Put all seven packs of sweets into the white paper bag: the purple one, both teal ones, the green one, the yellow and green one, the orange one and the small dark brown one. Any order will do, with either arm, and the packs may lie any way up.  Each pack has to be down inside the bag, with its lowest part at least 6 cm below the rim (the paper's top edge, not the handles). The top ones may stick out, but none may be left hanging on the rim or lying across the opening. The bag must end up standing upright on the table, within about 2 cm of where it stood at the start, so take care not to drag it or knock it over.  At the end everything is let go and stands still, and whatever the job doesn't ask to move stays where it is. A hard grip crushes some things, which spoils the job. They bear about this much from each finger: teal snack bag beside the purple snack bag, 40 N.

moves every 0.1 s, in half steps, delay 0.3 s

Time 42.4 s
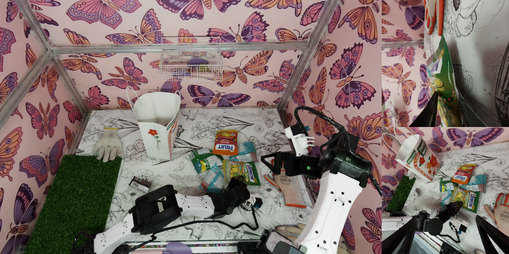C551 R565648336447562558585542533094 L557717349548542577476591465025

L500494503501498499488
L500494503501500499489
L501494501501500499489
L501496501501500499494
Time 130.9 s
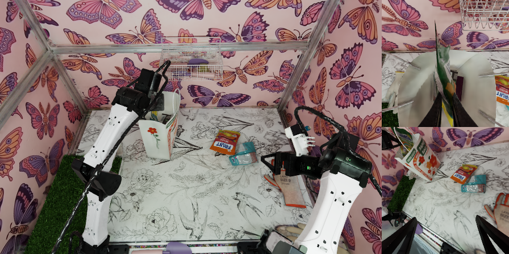C551 R565648336447562558585542533094 L463651403501572570600500498016

L494570489472510512504
L492568488474510514500
L492564488475510512500
L490562485475510512500
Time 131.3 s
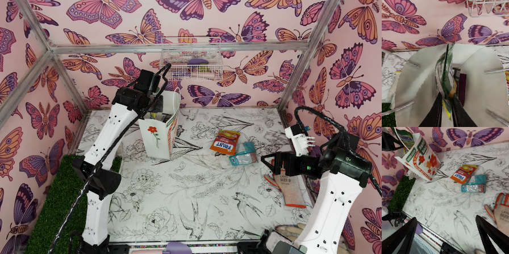C551 R565648336447562558585542533094 L462655403501575566600503495015

L488562486475508512500
L490558488478506509500
L493536493485504508500
L494516489490504505500
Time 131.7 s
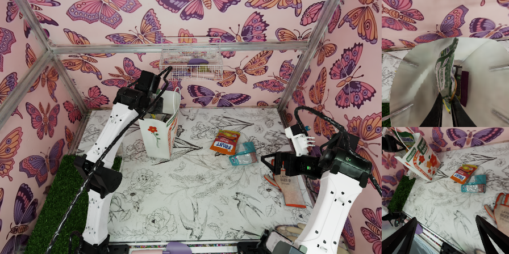C551 R565648336447562558585542533094 L461661403501580560600506492014

L500506489493506504500
L501500487494506503500
L499500486494506503500
L500500489
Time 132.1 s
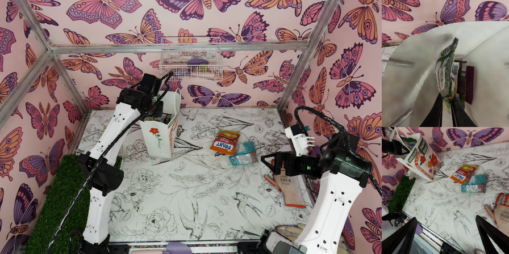C551 R565648336447562558585542533094 L460665403499582558599507492014

L501500493
L500498497
L500498500500500500504
hold
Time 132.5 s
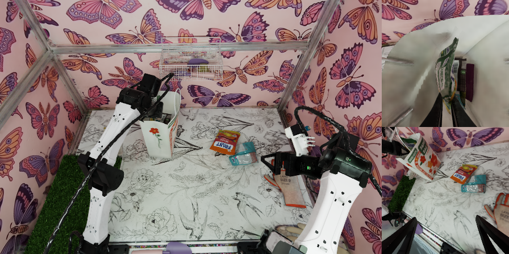C551 R565648336447562558585542533094 L460664402500583556599508489014

L500506500
L500506500
L500506500
L500506500
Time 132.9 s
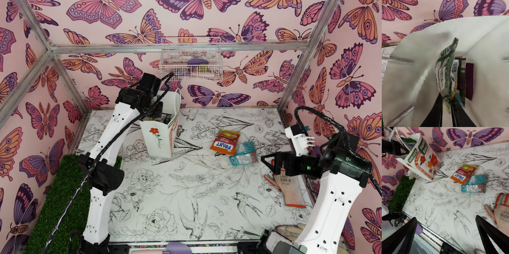C551 R565648336447562558585542533094 L460664402500583556599508489013

hold
L500494503
L500492503
L500494503
L501494501
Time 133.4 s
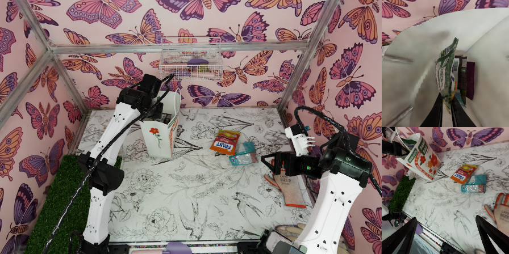C551 R565648336447562558585542533094 L460665402499584555599508489013

L500494500
L500494500
L499494499
L499494499
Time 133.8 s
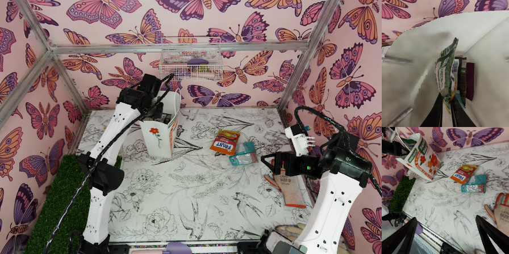C551 R565648336447562558585542533094 L460665402500583555599508489013

L499494499
L499496499503500500529
L499496499503500500529
L499496499501500501518
L498492496
L497492494
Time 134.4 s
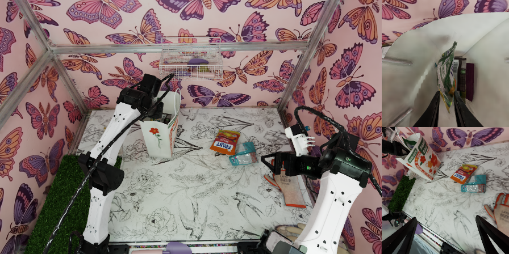C551 R565648336447562558585542533094 L460666403500583556599508489041

L497498494
L498486487500500500500
L498470482503498494500
L498450473507498493500
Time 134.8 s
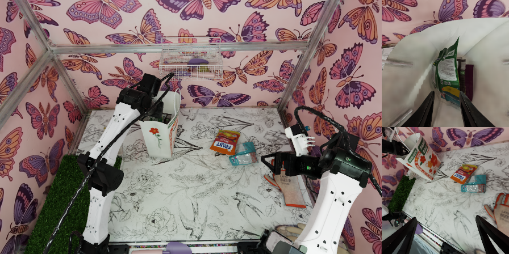C551 R565648336447562558585542533094 L460664403500582557599507489042

L500434467510498490500
L500426456510500490500
L497428448508500491500
L495430441507504498500
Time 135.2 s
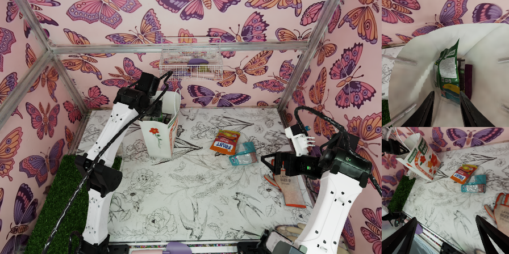C551 R565648336447562558585542533094 L459656400502579561599505491042

L492434438506506505500
L493464455502504507500
L495490476499502507500
L497508492496502507500
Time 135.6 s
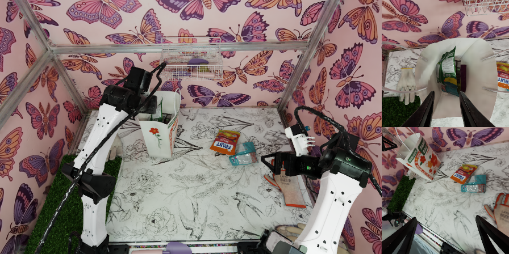C551 R565648336447562558585542533094 L458644393504575566599503490042

L501518499495502506500
L503520500495502506500
L504518501495502506500
L504518501496502504500
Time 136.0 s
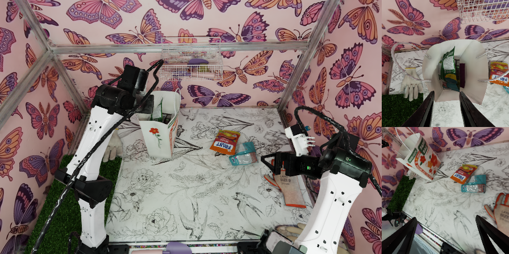C551 R565648336447562558585542533094 L457640389504574567599504490042

L503514503
L503512506
L503500506
L503498506
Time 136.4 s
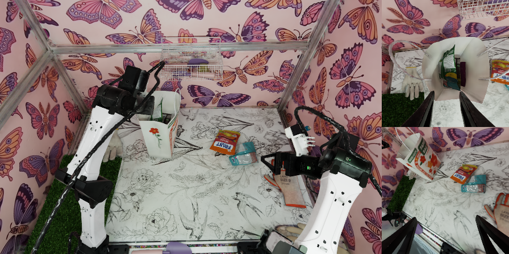C551 R565648336447562558585542533094 L457643389503576565599506489042

L503498506
L503498506
L502498504
L502498504
hold
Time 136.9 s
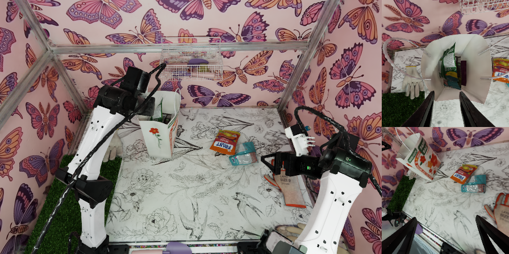C551 R565648336447562558585542533094 L457643389503576565599506489042

hold
hold
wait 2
L501504501
L501504501
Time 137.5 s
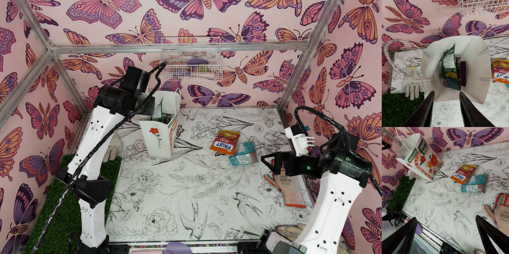C551 R565648336447562558585542533094 L457642389503575566599506489042

L500504500
L507500490502510504518
L515496478503518508518
L523492461509530514510
L528470447516538515500
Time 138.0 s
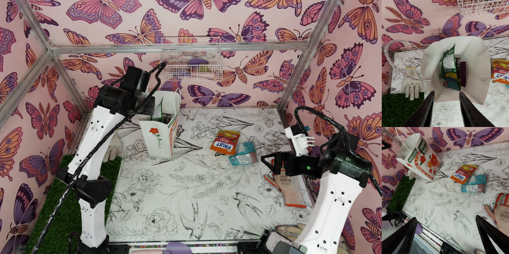C551 R565648336447562558585542533094 L458644390503576565599507487054

L527454438526544513500
L529448442532546513500
L531464447532548513500
L536474452532548516500
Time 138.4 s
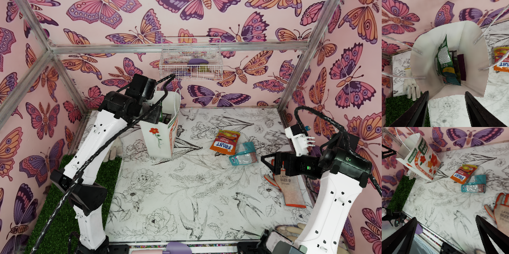C551 R565648336447562558585542533094 L462646382508575566594517470059

L541486456532550516500
L544488456533550514500
L545490457534550513500
L548490457533550512500
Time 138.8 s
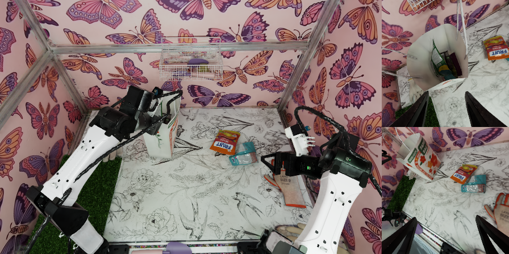C551 R565648336447562558585542533094 L466646374516569570584528453059

L554492460533550512500
L557498463533550512500
L560508468532550513500
L561512472530550514500
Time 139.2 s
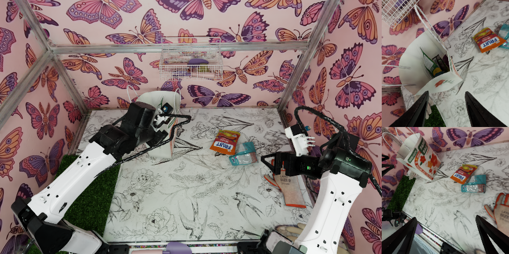C551 R565648336447562558585542533094 L474650367528562573565544438059

L567516481530550514500
L572518485530550517500
L573524494529548516500
L577532503528546517500
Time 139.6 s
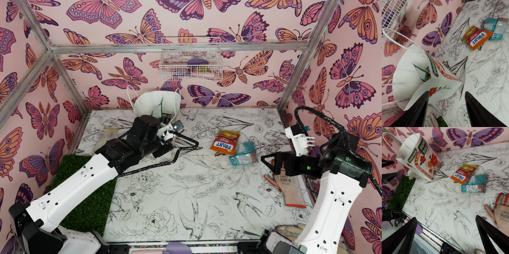C551 R565648336447562558585542533094 L481656363536559573547556432059

L562532506520536513500
L563544509517534514500
L561544511519534512500
L563542512517534511500
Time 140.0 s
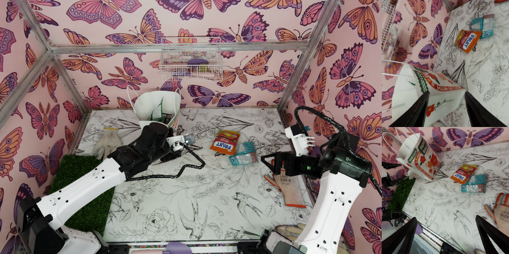C551 R565648336447562558585542533094 L491663364545555570523569431059

L564552513517534511500
L566552515517534511500
L568556514520534511500
L551536507516528507500
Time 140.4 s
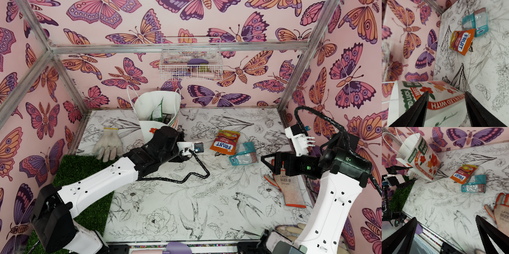C551 R565648336447562558585542533094 L498671367548555568509574433059

L551536507516526507500
L553536511517528505500
L563550518519530506500
L553540511514526505500
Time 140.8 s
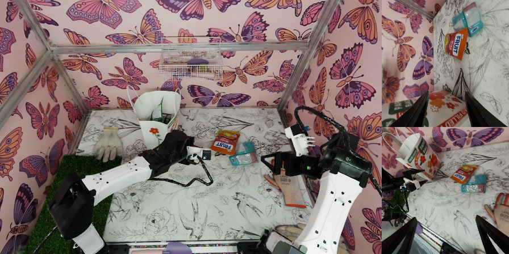C551 R565648336447562558585542533094 L506680370552555566495579438059

L553532511517526502500
L557522515521526498500
L566530523525528499500
L556524516520524499500
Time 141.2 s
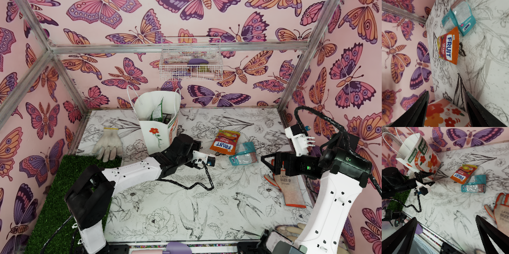C551 R565648336447562558585542533094 L512693373554555563482581445059

L553518516521524498500
L551504515521524495500
L553502519522522494500
L547508514518522495500
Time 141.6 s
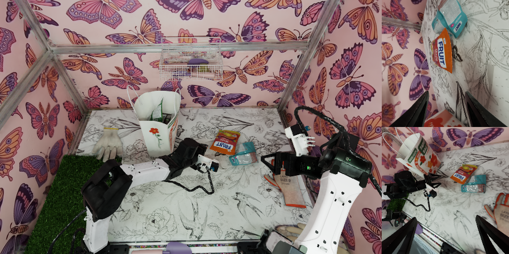C551 R565648336447562558585542533094 L518703376557554562472584453059

L537500507514518494500
L533494506512516492500
L530488506511514491500
L530490506510514493500
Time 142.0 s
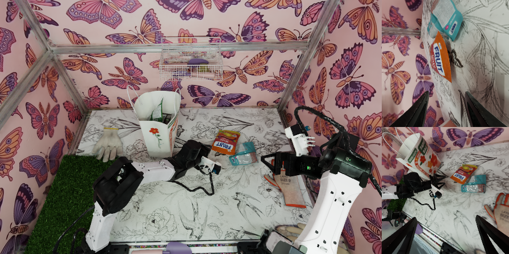C551 R565648336447562558585542533094 L522708378559551562468586460059

L528494505508514494500
L526496505507512493500
L524494503507512493500
L523496502507512493500
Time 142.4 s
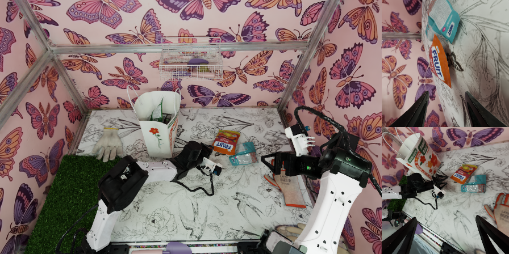C551 R565648336447562558585542533094 L524710380561549562466587465059

L521492501507512493500
L520488499504510493500
L518482498503508491500
L518480498503508491500
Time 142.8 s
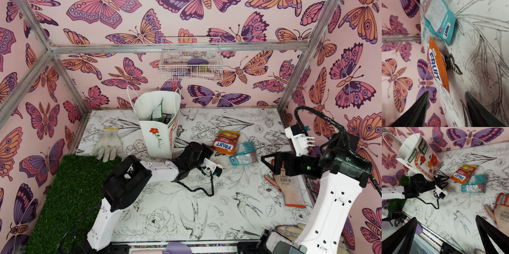C551 R565648336447562558585542533094 L526712380563548562464588468059

L515482498503508491500
L514484497501508493500
L511486497501506493500
L508490497500504494500
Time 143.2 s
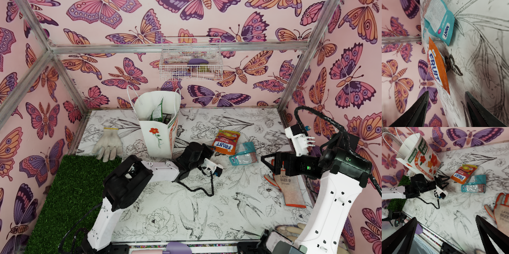C551 R565648336447562558585542533094 L527711380564546561465589470059

L504494498
hold
hold
hold
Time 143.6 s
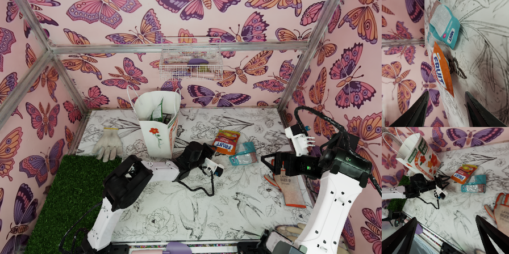C551 R565648336447562558585542533094 L528710380567545560466590471059

hold
L513510515
L526518527
L540524540
L537530537
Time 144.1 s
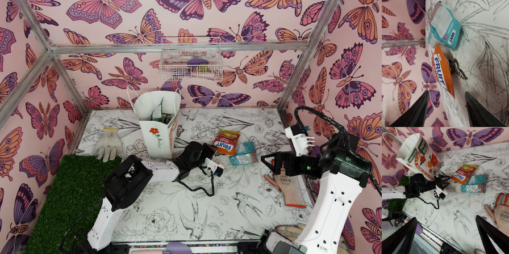C551 R565648336447562558585542533094 L529710380567544560467590471059

L524528525495498506500
L518524519493498507500
L515522516493498507500
L515520516495498506500
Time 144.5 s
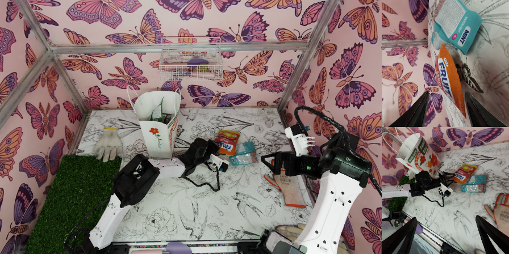C551 R565648336447562558585542533094 L536711388568541561469591473059

L512524514493498507500
L506524508493498507500
L503520508495498506500
L503518508495498506500
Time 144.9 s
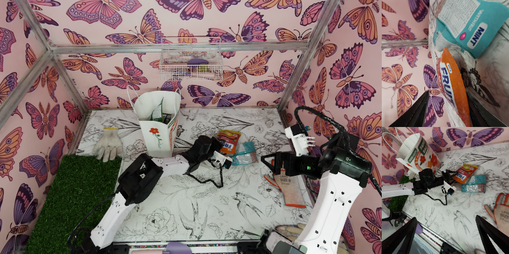C551 R565648336447562558585542533094 L540711391568541561469591473060

L507518510495498506500
L509518511495498506500
L504518507495498506500
L499518501495498506500
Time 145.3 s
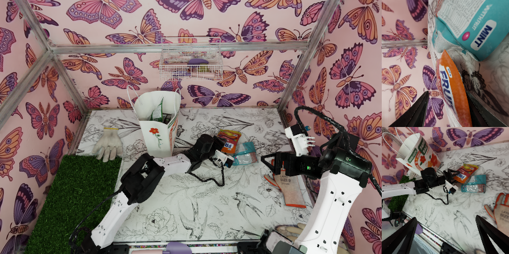C551 R565648336447562558585542533094 L541712392568542560468591473060

L496518499495498506500
L493518499496498504500
L494516497496498504500
L494518497496498504500
